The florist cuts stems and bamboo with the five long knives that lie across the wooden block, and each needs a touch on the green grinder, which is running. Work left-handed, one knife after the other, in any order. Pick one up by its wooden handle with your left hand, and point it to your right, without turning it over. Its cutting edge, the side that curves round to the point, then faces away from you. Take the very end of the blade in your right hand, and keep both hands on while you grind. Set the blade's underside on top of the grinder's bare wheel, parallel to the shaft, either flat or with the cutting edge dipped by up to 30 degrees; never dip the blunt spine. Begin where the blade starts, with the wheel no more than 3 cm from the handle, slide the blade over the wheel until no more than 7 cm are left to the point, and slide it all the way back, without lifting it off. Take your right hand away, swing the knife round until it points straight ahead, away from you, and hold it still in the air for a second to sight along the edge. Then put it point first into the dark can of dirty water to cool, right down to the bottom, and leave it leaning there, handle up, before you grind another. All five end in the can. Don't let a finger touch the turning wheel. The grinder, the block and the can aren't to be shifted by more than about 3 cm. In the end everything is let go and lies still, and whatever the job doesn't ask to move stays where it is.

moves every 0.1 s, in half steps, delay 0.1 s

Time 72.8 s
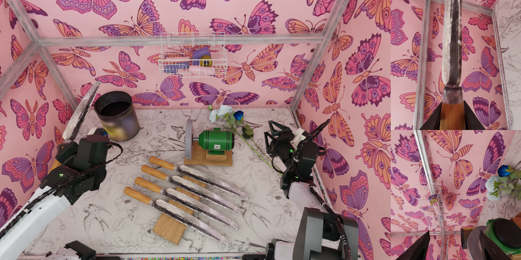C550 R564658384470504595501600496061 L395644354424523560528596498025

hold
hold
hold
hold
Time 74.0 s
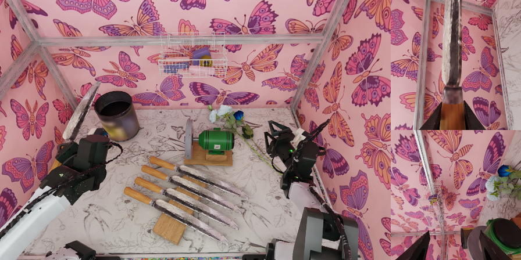C550 R564658384470504595501600496061 L395644354424523560528596498025

hold
hold
hold
hold
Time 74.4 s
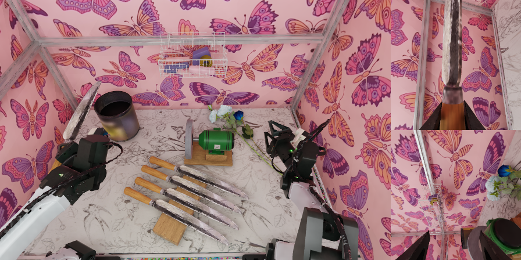C550 R564658384470504595501600496061 L395644354424523560528596498025

hold
hold
hold
hold
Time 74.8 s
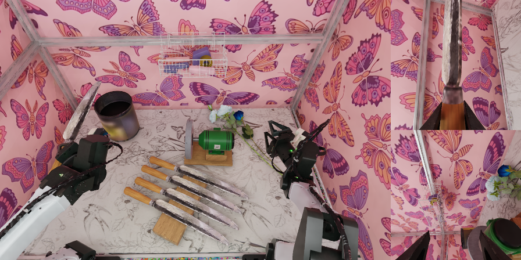C550 R564658384470504595501600496062 L395644354424523560528596498025

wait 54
L500504513481508503490
L502508526464516505490
L496496545446524505490
L487492558434530507490
L478482566429536506490
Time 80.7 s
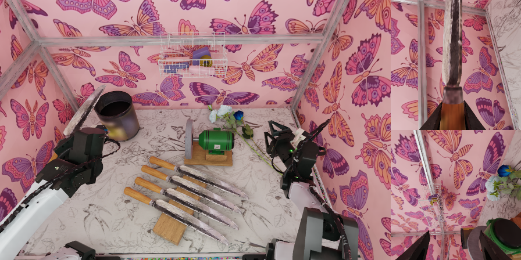C550 R564658384470504595501600496062 L394641358427531561527595485025

L472476568430542505490
L465472568434550503490
L463472567437554501490
L451468562451550501490
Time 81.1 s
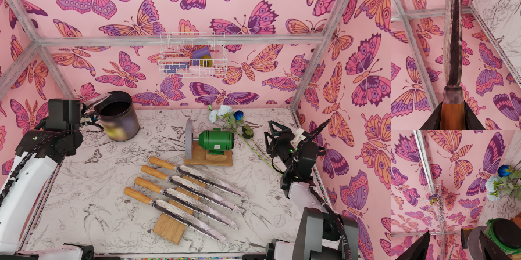C550 R564658384470504595501600496062 L385633367433548557523586455025

L445464560462546501490
L455476544479534502490
L467484535489526501490
L492498524496520500490
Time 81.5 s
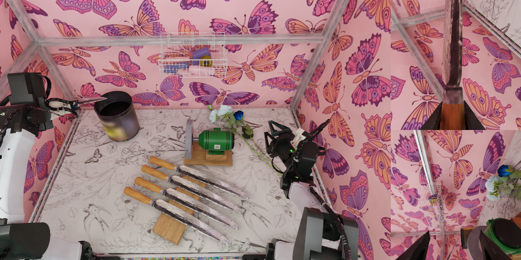C550 R564658384470504595501600496062 L373625373439556556517578440025

L506502524497518499490
L512504523499516498490
L509502522501514497490
L509502522503512496490
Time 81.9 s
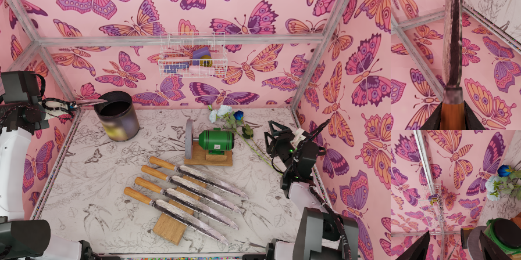C550 R564658384470504595501600496062 L372625373441557557515577438025

L509500522503512496490
L507498519504510498490
L504496516504506500490
L501492511504502500490
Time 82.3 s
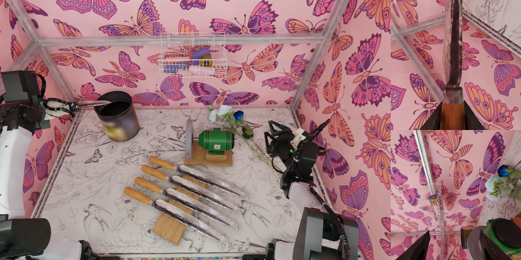C550 R564658384470504595501600496062 L373626375444559558513576436025

L499492507
L498494505
L498496501
hold
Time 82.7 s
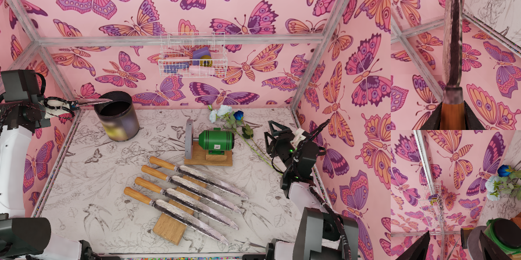C550 R564658384470504595501600496062 L373626376445558560512577437025

hold
hold
hold
hold
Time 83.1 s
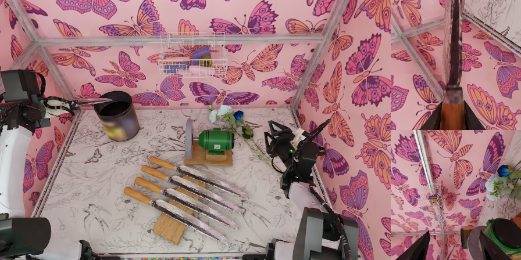C550 R564658384470504595501600496062 L373626376445558560512577437025

hold
hold
hold
hold
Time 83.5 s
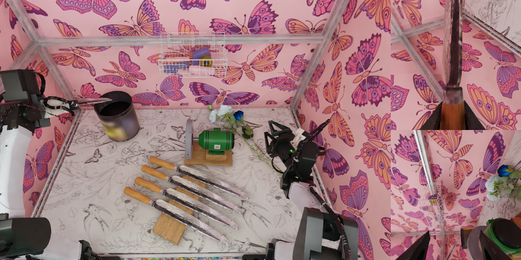C550 R564658384470504595501600496062 L373625376445558560512577437025

hold
hold
hold
hold
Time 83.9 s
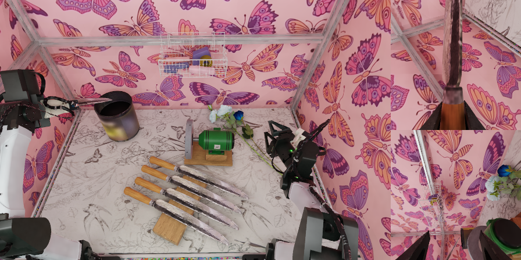C550 R564658384470504595501600496062 L373625376445558560512577437025

hold
hold
hold
hold
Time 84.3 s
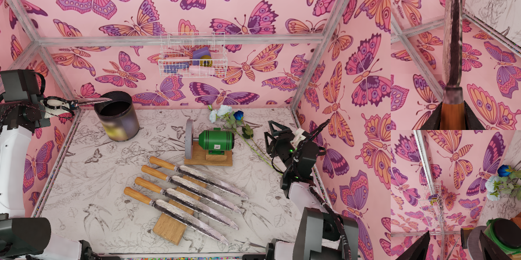C550 R564658384470504595501600496062 L373625376445558560513577437025

hold
hold
hold
hold
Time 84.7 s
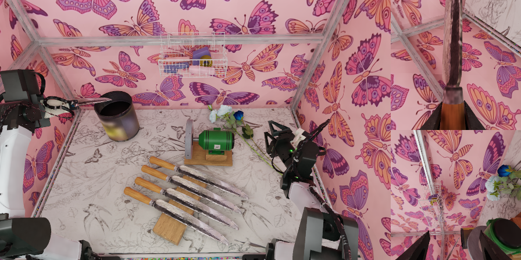C550 R564658384470504595501600496062 L373625376445558560513577438025

hold
hold
hold
hold
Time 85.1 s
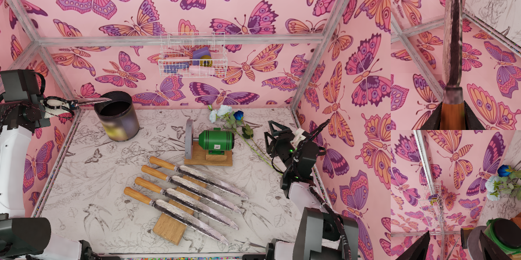C550 R564658384470504595501600496062 L373625376445558560513577438025

hold
hold
hold
hold
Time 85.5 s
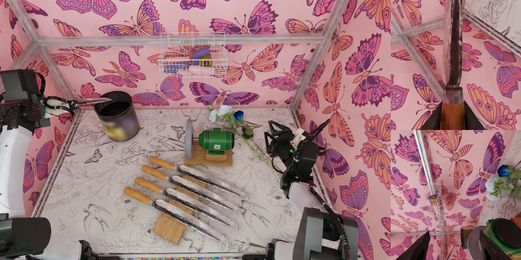C550 R564658384470504595501600496062 L373625376445558560513577438025

hold
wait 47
L500502518496504509490
L501504536491506518490
L502518569484510526490
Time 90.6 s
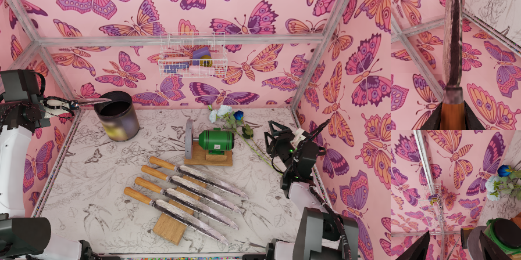C550 R564658384470504595501600496062 L373626376444558559512577437025

L504530595480512531490
L511544609476514528490
L515552607477512525490
L517558597477510521490
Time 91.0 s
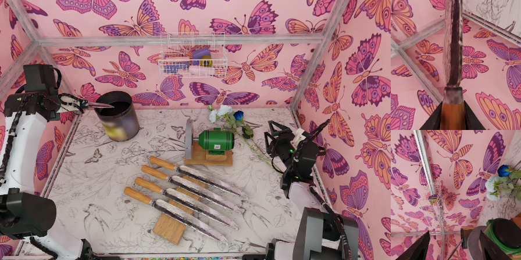C550 R564658384470504595501600496062 L373631387441558556502570429025

L519560589480506517490
L519558571482504514490
L519558558485502510490
L516552539486500507490
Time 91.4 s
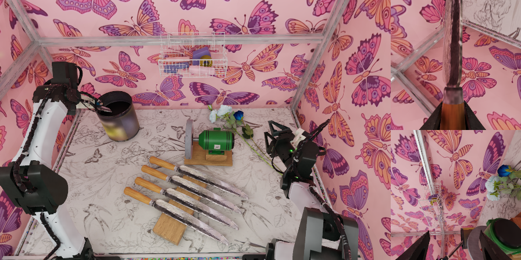C550 R564658384470504595501600496062 L376643403440561552494562421025

L514546531487498505490
L511540526488498504490
L508540520489498501490
L505532506489498501490
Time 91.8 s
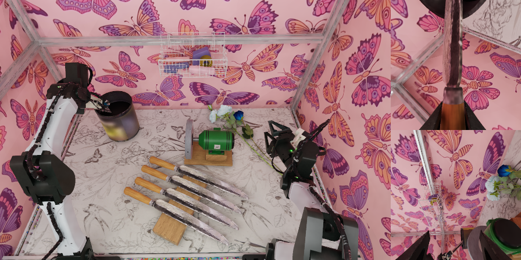C550 R564658384470504595501600496062 L379650411440563550493558419025

L504524498489498501490
L503518494492498502490
L503516494492498502490
L502516495492498502490
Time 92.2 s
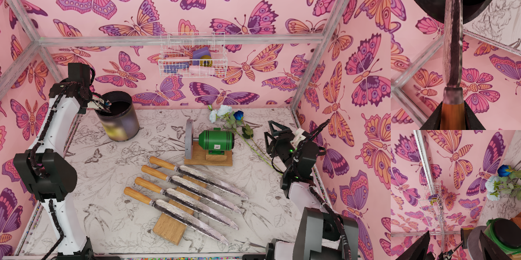C550 R564658384470504595501600496062 L379652412440563549493557418025

L503516494492498502490
L502516495492498502490
L501514493493498504490
L499508494495500503490
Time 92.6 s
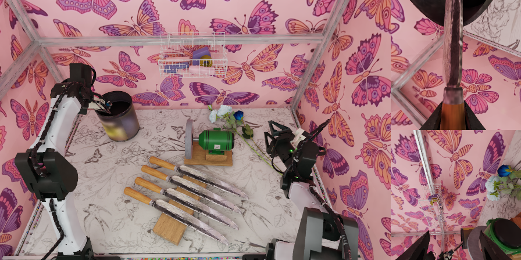C550 R564658384470504595501600496062 L380653412440564548494556418025

L496506493
L496506493
L496506493
L497506495
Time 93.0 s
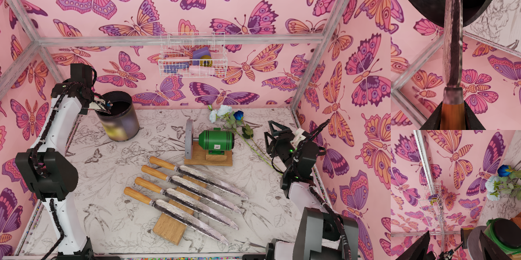C550 R564658384470504595501600496062 L380653412440564548494556417025

L497506495
L499506494
L500506496
L500504496
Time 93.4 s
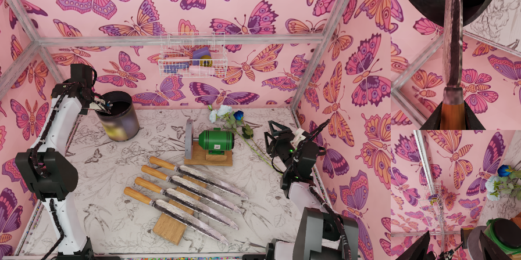C550 R564658384470504595501600496062 L380653412439563548494556417025

L500504496
L500504496
L503504496
L503504496
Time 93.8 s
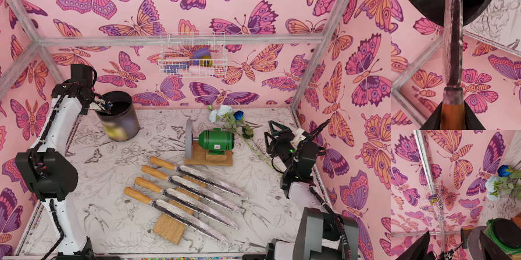C550 R564658384470504595501600496062 L379653412439563548494556418025

L501504497
L500504496
L500504496
L503504496
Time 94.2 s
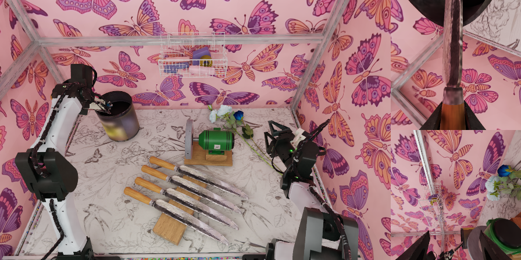C550 R564658384470504595501600496062 L379653412439563548494556418025

L503504496
L501504497
L500504496
L500504496
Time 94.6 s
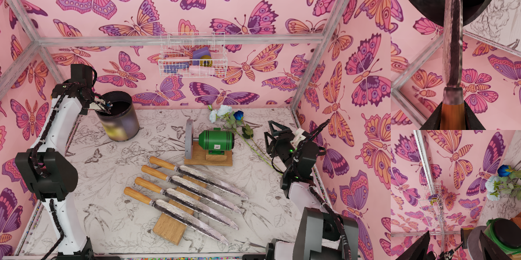C550 R564658384470504595501600496062 L379653412439563548494556418025

L503504496
L501504497
L501504497
L501504497
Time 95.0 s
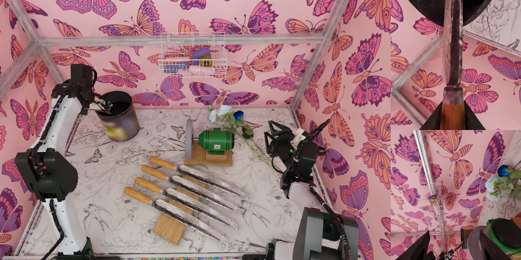C550 R564658384470504595501600496062 L379653412439563548494556418025

L501504497
L501504497
L501504497
L501504497
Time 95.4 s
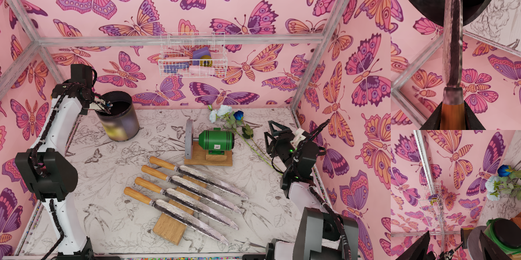C550 R564658384470504595501600496062 L379653412439563548494556418025

L501502497
L501502497
L501502497
hold
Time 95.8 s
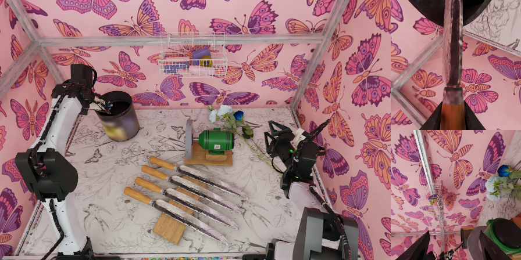C550 R564658384470504595501600496062 L379653412439563548494556418025

hold
hold
hold
hold
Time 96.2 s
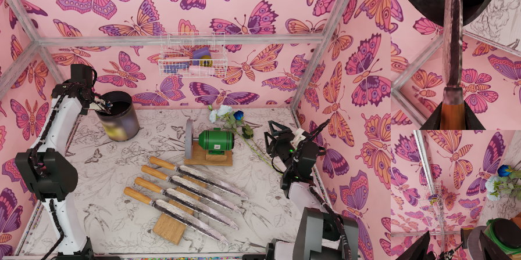C550 R564658384470504595501600496062 L379653412439563548494556417025

hold
hold
hold
hold
hold
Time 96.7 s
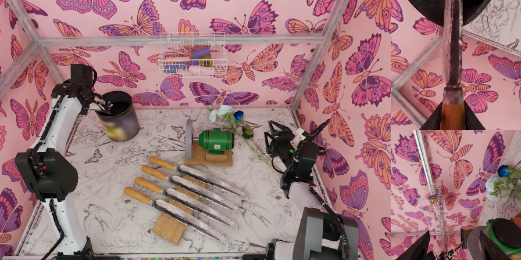C550 R564658384470504595501600496062 L379653411439563548494556417025

hold
hold
hold
hold
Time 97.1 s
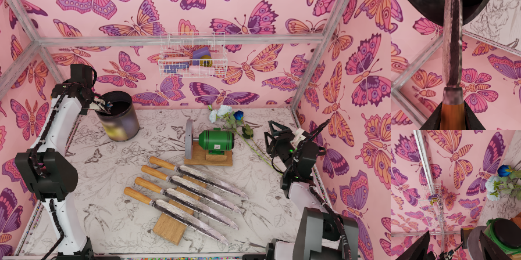C550 R564658384470504595501600496062 L379653411439563547494556417025

hold
hold
hold
hold
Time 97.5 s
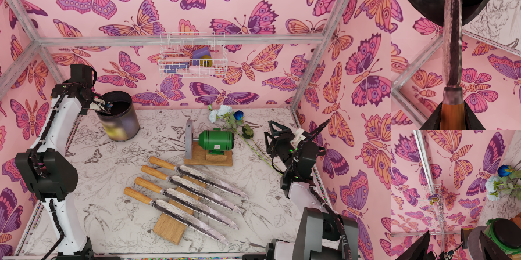C550 R564658384470504595501600496062 L379653411439563547493556417025

hold
hold
hold
hold
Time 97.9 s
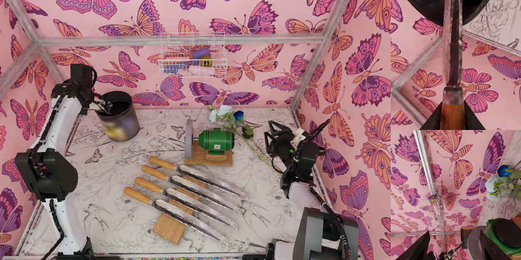C550 R564658384470504595501600496062 L379653411439564547493556417025

hold
hold
hold
hold
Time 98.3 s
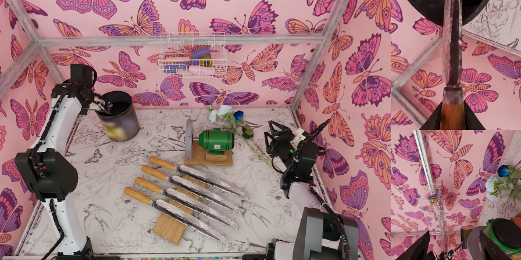C550 R564658384470504595501600496062 L379653411439564547493556417025

hold
hold
hold
hold
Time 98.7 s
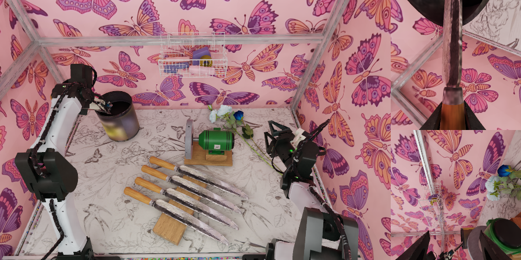C550 R564658384470504595501600496062 L379653411439564547493556417025

hold
hold
hold
hold
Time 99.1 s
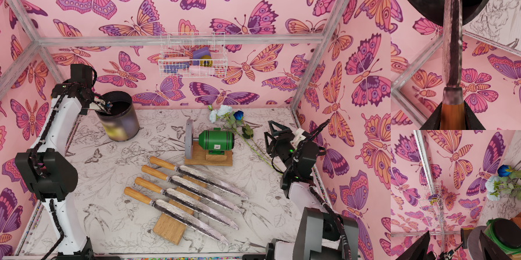C550 R564658384470504595501600496062 L379653411439564547493556417025

hold
hold
hold
hold
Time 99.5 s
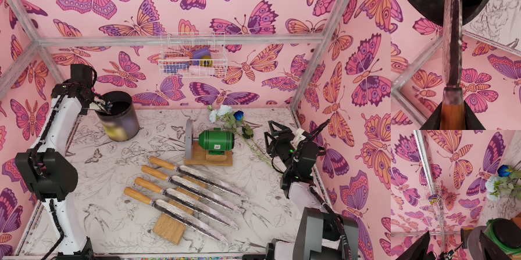C550 R564658384470504595501600496062 L379653411439564547493556417025

hold
hold
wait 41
R499498503498500501500 L500502500500500500540
R500498504494500501500 L500502500500500500540
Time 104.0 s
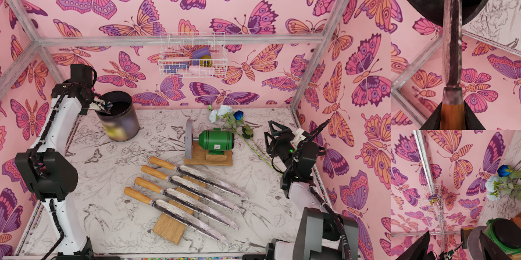C550 R564658384470504595501600496062 L380653411439564547493555417029

R501496506491502500500 L510490497502498499540
R499490507491500500500 L518472500511496499511
R499486507 L534454491513496495505
R497486504 L550438483517496493500
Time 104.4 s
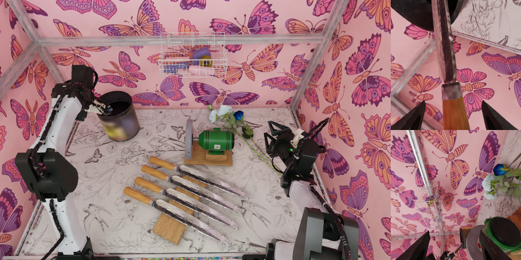C550 R564659385470509595499600491062 L381655408440567543490548413072

R496486502 L579438461519502481500
R498486501 L599446439517506468500
R498482501 L610476416515518451500
R498482501 L612502408515526438500
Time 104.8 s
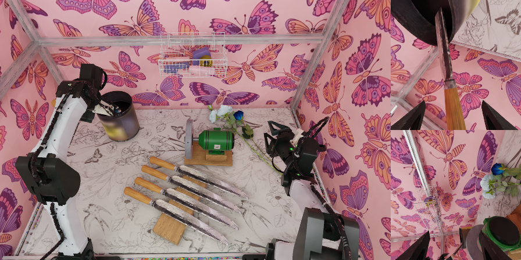C550 R564659385470510595499599489062 L394652401448572545488546412072

R497484499 L607534406513534430500
R497490499 L607544424516536426500
R497496499 L609550437519540427500
L608550439520542431500
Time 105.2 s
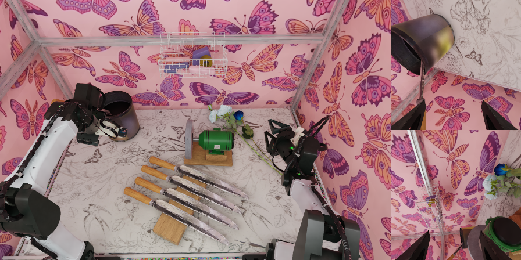C550 R564657385469509595500600490062 L409661380480586546486544411072

L606548438524546433500
L605540437527548434500
L605536437531552434500
L604534435532554436500
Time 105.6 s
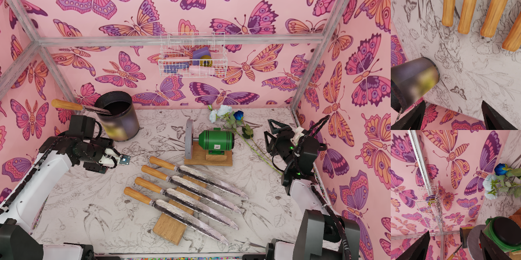C550 R563657385469509595500600491062 L422676362516588545481547414072

L603536433537556436500
L601534430539558437500
L599534431545558439500
L596534432548560441500
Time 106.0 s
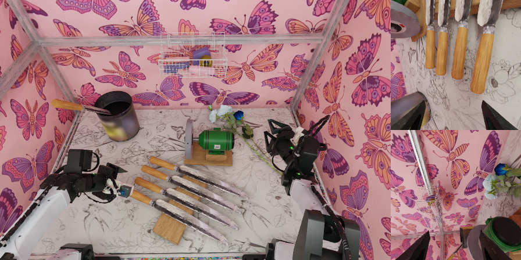C550 R563657385469509595500600491062 L435691344550576541476558422072

L582528450548552450500
L569522469548544457500
L552506496542530469500
L541498510537520476500
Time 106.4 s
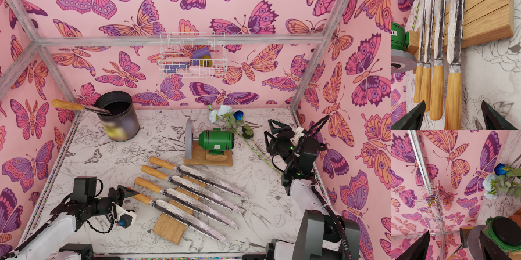C550 R563657385469509595500600491062 L445703332572559535473571435072

L528480519531512482500
L519474519524506485500
L514470518519504488500
L512472514514504488500
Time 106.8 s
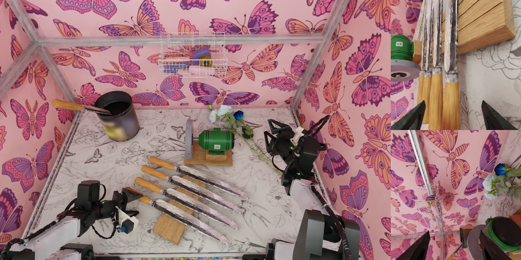C550 R563657385469509595500600491062 L448706332577553535473577443072

L511476508508502489500
L512480505506502490500
L509484504504502491500
L506488503503500494500
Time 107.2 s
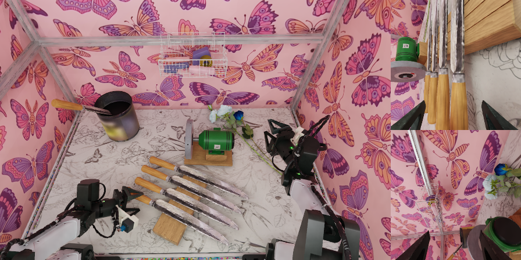C550 R564657385469509595500600491062 L449704334579550537474581447072

L504492503
hold
hold
hold
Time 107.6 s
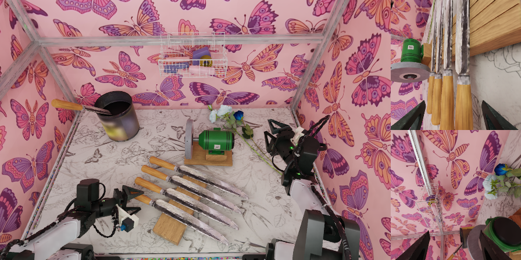C550 R564657385469509595500600491062 L449702334580547538476582448072

hold
hold
hold
hold
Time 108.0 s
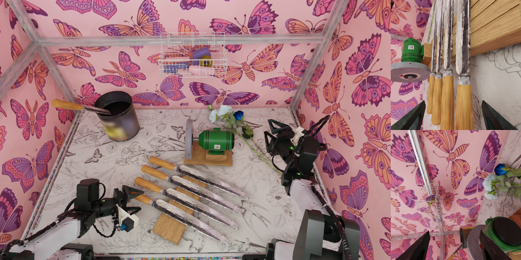C550 R564657385469509595500600491062 L449702334580547538476582448072

hold
hold
hold
hold
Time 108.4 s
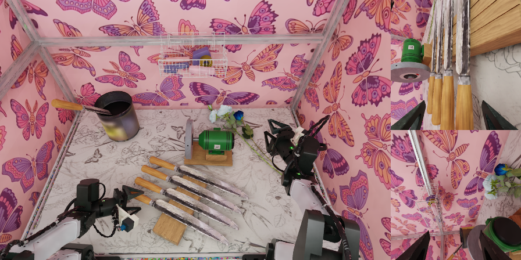C550 R564657385469509595500600491062 L449702334580547538476582448072

hold
hold
hold
hold
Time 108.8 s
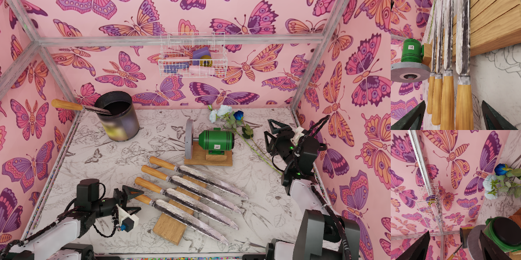C550 R564657385469509595500600491062 L449702334580547538476582448072

hold
hold
hold
hold
